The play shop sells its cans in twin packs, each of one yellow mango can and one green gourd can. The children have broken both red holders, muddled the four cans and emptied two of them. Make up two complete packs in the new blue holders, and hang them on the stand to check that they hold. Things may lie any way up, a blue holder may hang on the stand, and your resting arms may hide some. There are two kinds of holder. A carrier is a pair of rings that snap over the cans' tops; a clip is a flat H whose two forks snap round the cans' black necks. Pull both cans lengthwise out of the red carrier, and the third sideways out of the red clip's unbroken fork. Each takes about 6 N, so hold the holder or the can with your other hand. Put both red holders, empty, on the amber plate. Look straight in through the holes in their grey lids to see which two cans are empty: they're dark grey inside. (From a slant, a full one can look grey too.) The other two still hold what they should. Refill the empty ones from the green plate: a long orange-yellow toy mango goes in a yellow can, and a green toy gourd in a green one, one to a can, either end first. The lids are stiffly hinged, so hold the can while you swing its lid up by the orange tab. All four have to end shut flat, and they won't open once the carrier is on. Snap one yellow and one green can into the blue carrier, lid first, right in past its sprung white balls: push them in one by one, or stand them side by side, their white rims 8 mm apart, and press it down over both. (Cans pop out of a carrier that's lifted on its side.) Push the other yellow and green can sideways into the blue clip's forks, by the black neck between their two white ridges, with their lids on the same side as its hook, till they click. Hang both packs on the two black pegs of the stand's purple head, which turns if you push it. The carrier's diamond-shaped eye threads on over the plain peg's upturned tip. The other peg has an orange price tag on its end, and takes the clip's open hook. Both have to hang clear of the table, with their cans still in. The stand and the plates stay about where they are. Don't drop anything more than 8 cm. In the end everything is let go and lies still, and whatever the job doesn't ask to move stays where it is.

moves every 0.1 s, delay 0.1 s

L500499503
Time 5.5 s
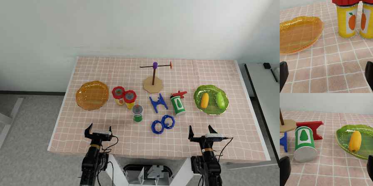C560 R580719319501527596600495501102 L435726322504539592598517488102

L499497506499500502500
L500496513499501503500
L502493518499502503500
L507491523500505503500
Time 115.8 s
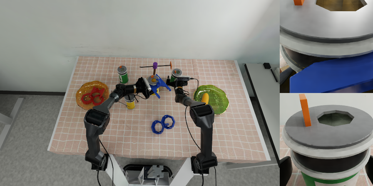C560 R559737420500532595600503499098 L517711382587538532534499406067

R500508499
R500507499
R500506499
R500504499
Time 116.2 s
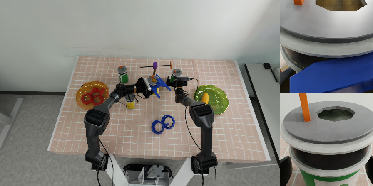C560 R559738420500533595600502499098 L517711382587538532534499406067

R500502500
hold
hold
hold
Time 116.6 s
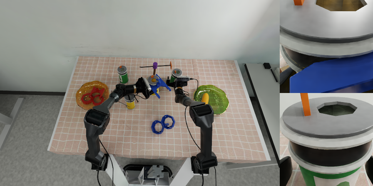C560 R559739420500533594600501499098 L517711382587538532534499406067

R500500500501500500460
R500500500501500500460
R500500500501500500460
R500499500501500500460
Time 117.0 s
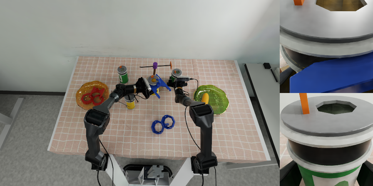C560 R559740420500533594600501500067 L517711382587538532534500406067

R501499500501501500460
R500499500501501500460
hold
hold
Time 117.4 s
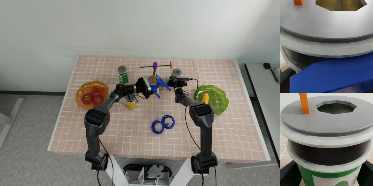C560 R559740420500533594600501500067 L517711382587538532534500406067

hold
hold
hold
hold
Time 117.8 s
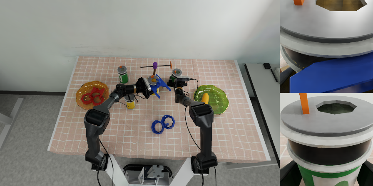C560 R560740420501532595600501499067 L517711382587538532534500406067

hold
R502485498501499500490
R505470496502498499490
R510450485508493498490
